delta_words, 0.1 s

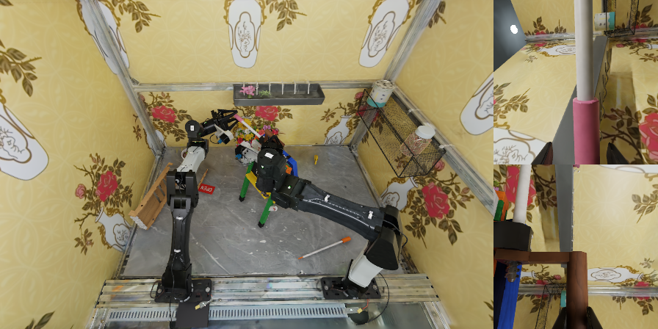R 86 473 511, 21 0 98, 0 -100 1, 16. L -55 527 722, 93 -26 26, 22 96 15, 43. Camera 889, -1 76 65, 100 1 0

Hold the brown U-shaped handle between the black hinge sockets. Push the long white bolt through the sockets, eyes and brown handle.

R right 0 close 16 L right 1 down 2 tipaway 0 open 1
